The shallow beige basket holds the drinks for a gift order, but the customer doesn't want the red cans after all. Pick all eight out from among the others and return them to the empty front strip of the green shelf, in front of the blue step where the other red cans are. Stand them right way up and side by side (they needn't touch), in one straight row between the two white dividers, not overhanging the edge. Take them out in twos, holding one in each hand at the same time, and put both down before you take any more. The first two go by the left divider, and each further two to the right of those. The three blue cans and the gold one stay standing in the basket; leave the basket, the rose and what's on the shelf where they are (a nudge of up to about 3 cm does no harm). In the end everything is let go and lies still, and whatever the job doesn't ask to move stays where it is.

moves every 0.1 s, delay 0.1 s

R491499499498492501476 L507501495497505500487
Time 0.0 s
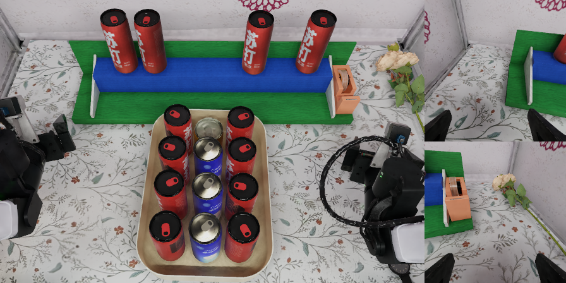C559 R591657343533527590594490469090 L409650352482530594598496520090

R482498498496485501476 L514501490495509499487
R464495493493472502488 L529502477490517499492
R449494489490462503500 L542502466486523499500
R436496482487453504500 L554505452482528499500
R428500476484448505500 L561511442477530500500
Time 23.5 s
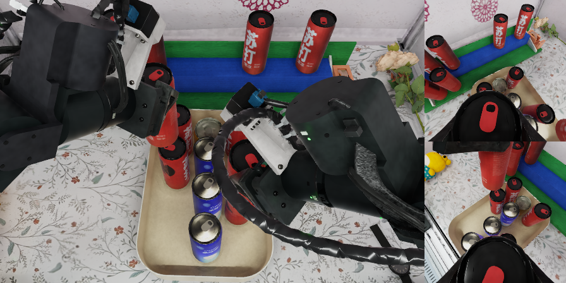C559 R511603304447572546565499576055 L480597334537561570588500453055

R475466566507501507490 L486469590516471489490
R481470555506502506490 L486478587518471488490
R491476543505502505490 L486483584519471488490
R498479522504501505490 L487493576519472488490
R499477510505500506490 L488499572520473488490
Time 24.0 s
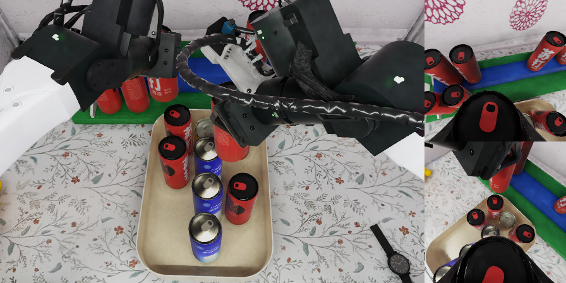C559 R507603327452574547569499572055 L477609365514561578598500482055

R497474503506499507490 L490505556520475488490
R496473502506499507490 L492510544520477489490
R496473503507499507490 L493512528518481490490
R496473504507499507490 L495512520516484492490
R496476504507500507490 L497503514513489494490
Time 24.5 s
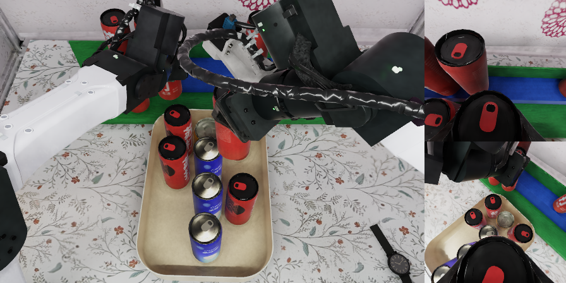C559 R507603328452575546569499572055 L475631380498558582600497505055

R497481504506500506490 L499494512511493496490
R498485503505500505490 L500491509509495497490
R500487501504500504490 L499494506506497499490
R501490500503500503490 L497500503503496501490
R501493499 L495504501501496502490
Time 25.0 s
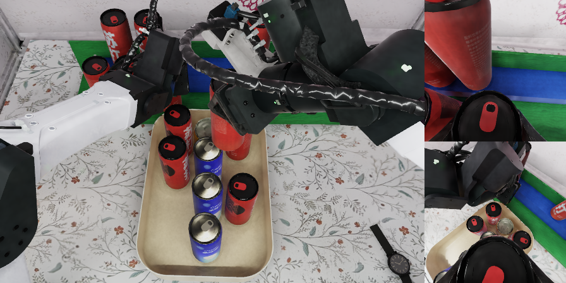C559 R506599329449570549569499573055 L474641379495559580600498508055

R501498500 L495501501501496502490
R500502500 L495501501501497502490
R500504500 L495501502501497502490
R500504500 L495501502501497502490
R500504500 L495501501501497502490
R500504500 L495501501501497502490
R500504500 L495501501501497502490
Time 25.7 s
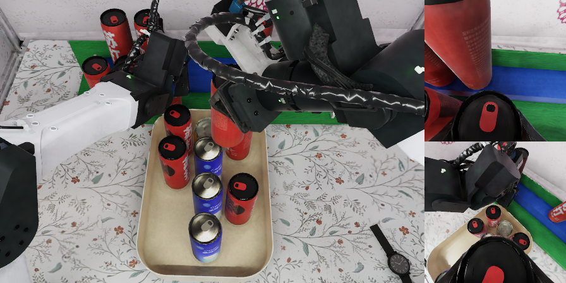C559 R506597329447568551569499573055 L474641379495559581600498508055

R500504500 L496501501501497501490
R500504500 L497501501
R500504500 L497500501
R500503500 L497500501
R500502500 L497500501
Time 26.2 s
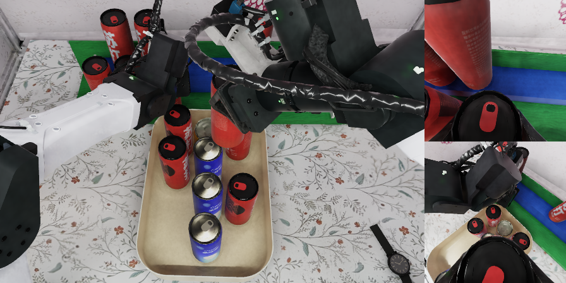C559 R506597329447568551569499573055 L474641379493558581600499509055

L498500501
L498500500
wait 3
L499500500500500500514
L499500500500500500513
L499500500500500500512
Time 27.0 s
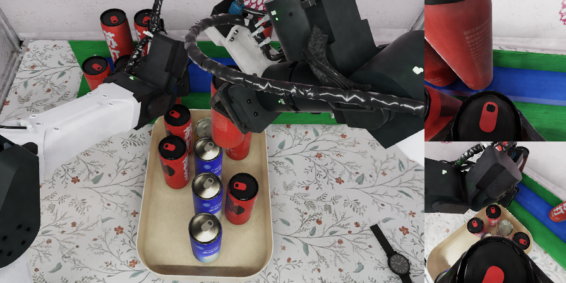C559 R506597329447568550569499573055 L474641379492558581599499510060

hold
L504501499
L504501499
R499501507 L503494498499501500500
R498501514499499499490 L503487497498501501500
R496503529500497499490 L502475495497501501500
R493504541500495499490 L500463493496501502500
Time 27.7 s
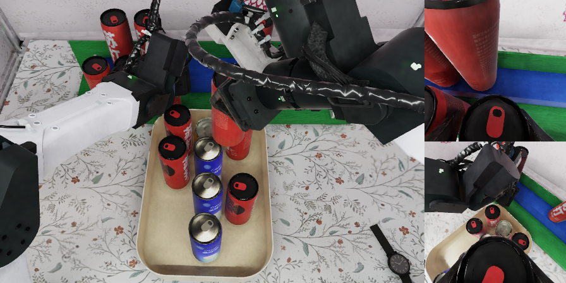C559 R506597331447569550569499573055 L473641380490558581599500511066

R490509552500494500490 L502456486498507501500
R487512558500493500490 L503454479500514500500
R483518562501493500490 L507454467503524499500
R481522563501493501490 L511452461507532498500
R478529561501494501490 L516460453509538497500
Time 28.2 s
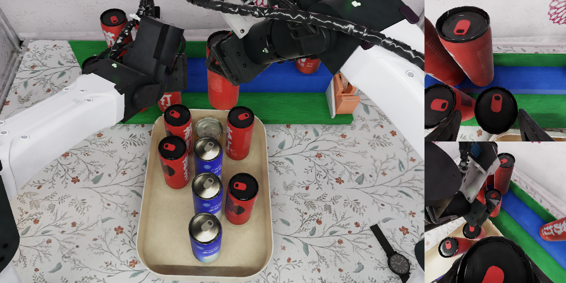C559 R504604355447570548567499575055 L473631373499561579600502500066

R475534559501496502490 L523465450510543496500
R472538550502497502490 L527475443510545496500
R471541543503497503490 L528480439509546496500
R471539529504498504490 L528485437508545496500
R470535520506498505490 L527488437508544496500
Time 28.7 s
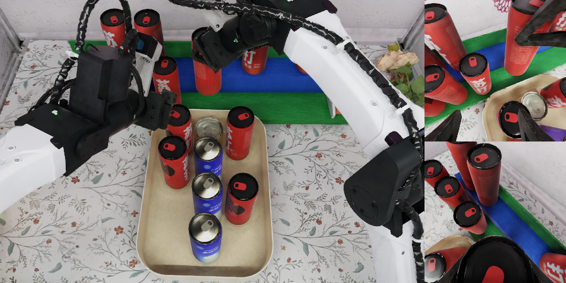C559 R496622377447571547565499576055 L475628352535558574590501456066

R472531512507499506490 L524492441507540496500
R475530508506499505490 L522496444506536496500
R481525503504500504490 L518498455506529496500
R489518502503500503490 L515500464506524496500
R495514500500501501490 L508501480505513496500
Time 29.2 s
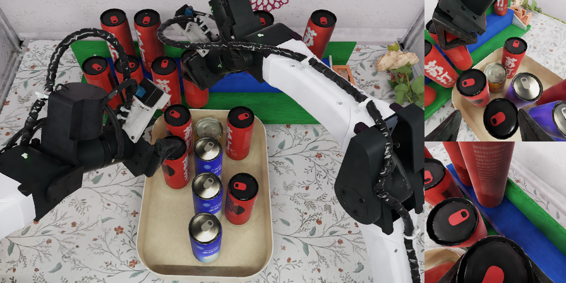C559 R490639379445569547563498577055 L479633333561556555567500426066

R499513496497501500490 L503502493504504497500
R499506496 L502495498504502497500
R499505497 L503489500505502496500
R498503497 L503486500505502497500
R498503497 L503487499504502497500
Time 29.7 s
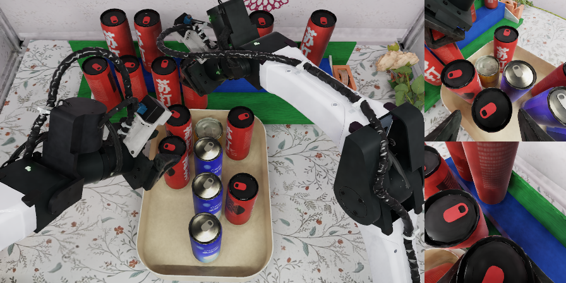C559 R489642379445569547563498577055 L479637330564556553563500423066

R498503497 L503488499503502497500
R498503497 L503488499503502497500
R499503497 L503488498503502497500
R500503498 L503490498502502497500
R500503498 L503493498502502498500
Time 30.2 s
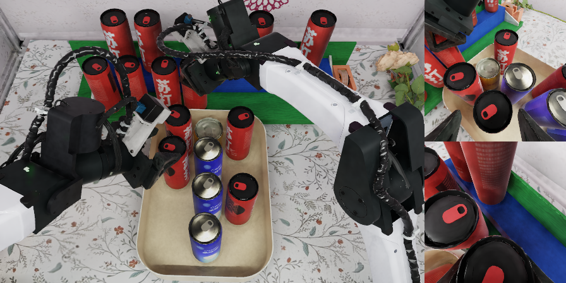C559 R489642379445569547564499577055 L480635330565554554563501423066

R501503498 L502497499
R501502498
R501502498
R501503498
R501502498
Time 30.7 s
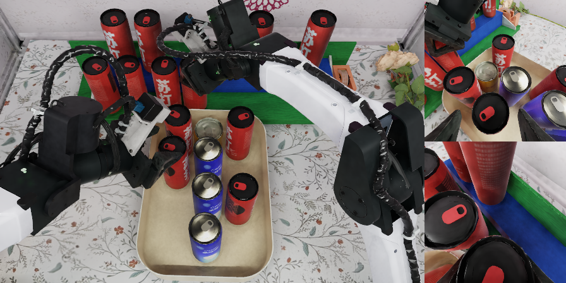C559 R489642379445569547564499577055 L480634330567552553562501422066

R501502498
R501502498
R501502498499500499514
R501502498499500499512
R501502498499500499511
R501502498
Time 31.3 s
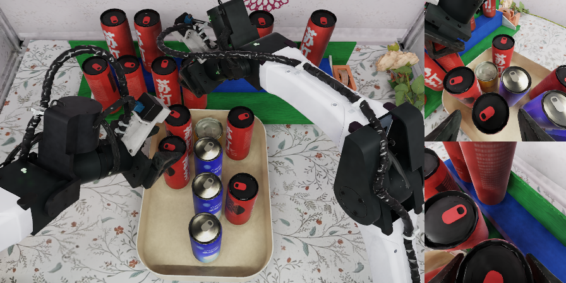C559 R489642379445569547564499577067 L480634330567552553562501422066

R501502499
R501502499
R501493499501500501500
R501484499502500503500
R500467499505499506500
R499451499507499509500
R505449492507501509500
R513454485506503507500
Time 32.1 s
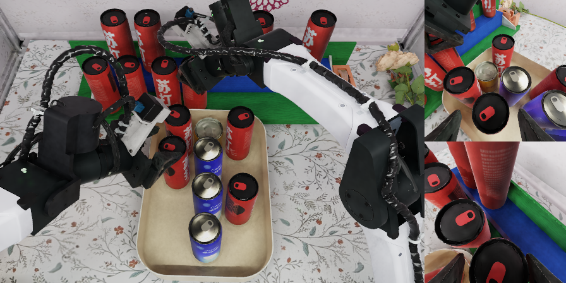C559 R489635378442566548564499577067 L480634330567552553562501422066

R527471473503507503500
R537484467501509500500
R547501461499512497500
R552510459498513495500
R549516464497514493500
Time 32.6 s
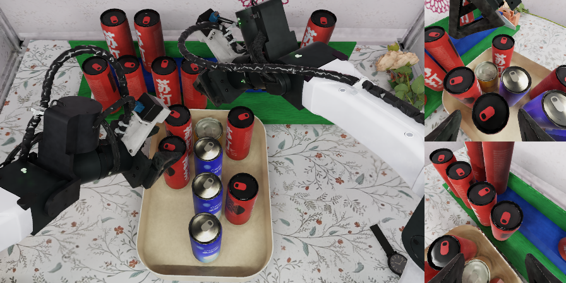C559 R501628361445566551569501573067 L480634330567552553562501422066

R544517470496514493500
R530514480496511494500
R521514485495507495500
R512510493496505496500
R508508497497503497500
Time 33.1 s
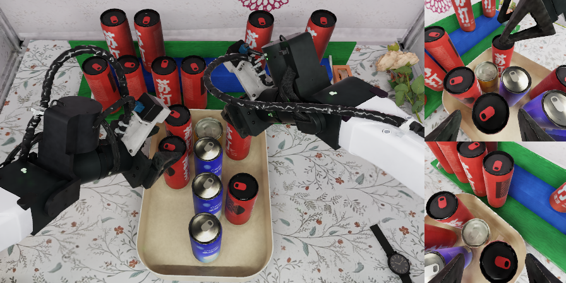C559 R513632349455572553576500565067 L480634330567552553562501422066

R506506499498502497500
R505505500499502498500
R504504500
R504504500
R504503500
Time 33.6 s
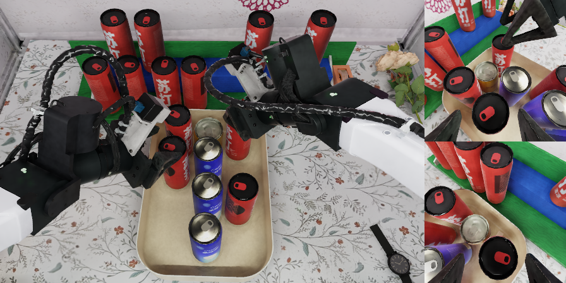C559 R514633348457573553577500563067 L480634330567552553562501422066

R503502500
hold
hold
hold
hold
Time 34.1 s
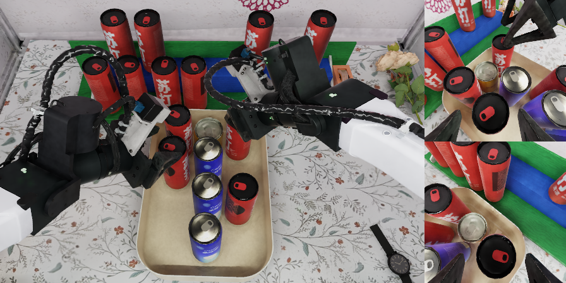C559 R515634348458574553578499563067 L480634330567552553562501422066

R499504502500500500509 L503505503500499500510
R498509504501500501509 L507509505501499501510
R497518507502500501505 L509517509503499500506
R495524510503500502500 L510524510503499499500
R493525513504500503500 L509527509503499498500
R492525514505500503500 L508523508504499498500
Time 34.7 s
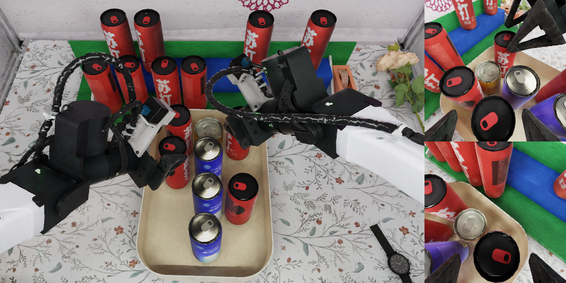C559 R516639347458574553578499563075 L482639332566552555563503422076

R495526510502500501500 L505519503501500498500
R498526505499500499500 L501518498497500499500
R498518504 L501513497497501499500
R497513505 L502509496497501499500
R497511505 L502507496497501499500
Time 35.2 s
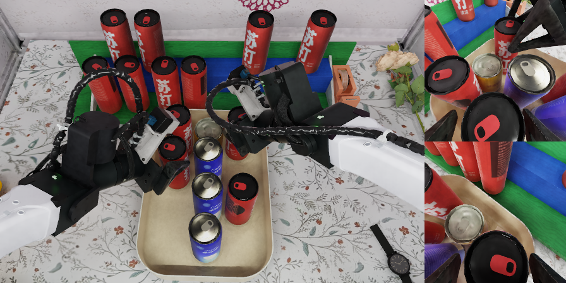C559 R516646348458573553578499562075 L482646333565552555563503422076

R497511505 L502506496497501499500
R497511505 L502506496497501499500
R497511505 L502506496497501499500
R497509504 L502506496
R498504502 L502505497
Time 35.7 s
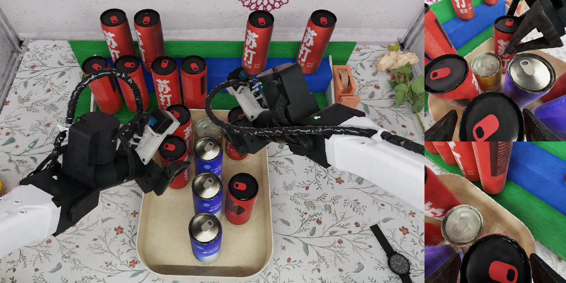C559 R515648349458574553578499562075 L482647333566553554563502422076

R499500502 L502502498
R499498501
hold
hold
hold
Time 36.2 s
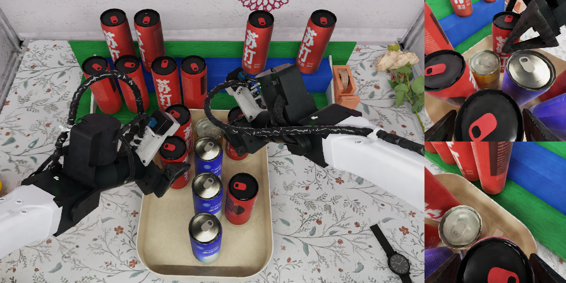C559 R515648349458574553578499562075 L483648332566553553562501422076

R500500500499500500460 L500500500501500500460
R500500500499500500460 L500500501501500500460
R500500500499500500460 L499500501500500500460
R500500499500499500460 L499500501500500500460
R500500500500499500460 L500500500500500500460
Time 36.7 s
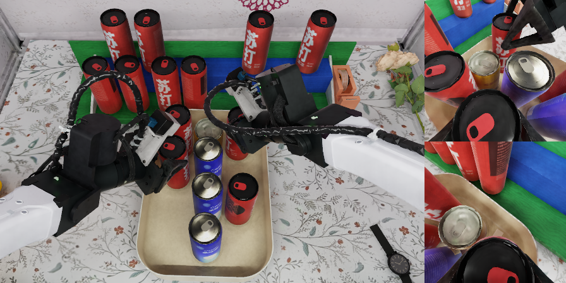C559 R515648349458574553578499562055 L483648332566553553562501422055

R500500500500500500460 L500500500500500500460
R496478505504500503490 L503478505505499498490
R493456511509501505490 L505455511511499495490
R496442505506501503490 L501443507507496497490
R499429501504502502490 L497431503503494499490
R503416497503503502490 L496410501503491499490
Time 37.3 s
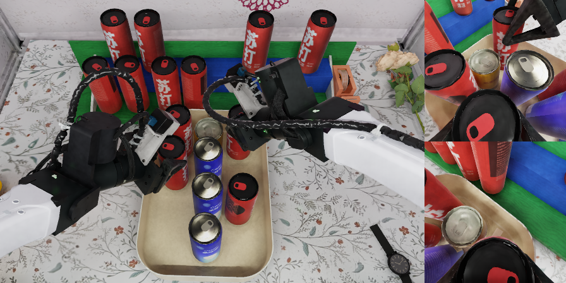C559 R515645349460576552578499562055 L482646332565555552563499423055

R508409493502504502490 L494400500503489498490
R516412495503505502490 L493399500503486498490
R523417498504505503490 L490404500502483498490
R531433507506505504490 L496412509504479498490
R536445516508505504490 L501417519506476496490
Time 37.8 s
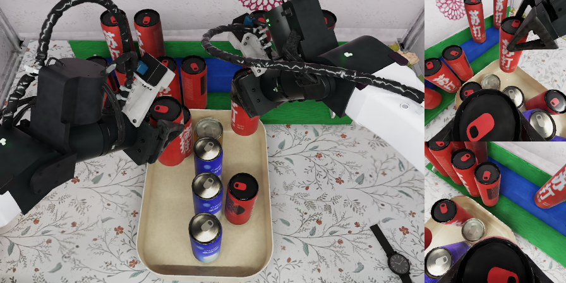C559 R517619351463577552581500559055 L482614332558556560572499431055

R538461524510504504490 L510429536508473494490
R536468529513502505490 L515440549509471492490
R534479533514501505490 L520455560510469491490
R534485537516501505490 L523461565511468490490
R532494537511502503490 L525470569512468489490
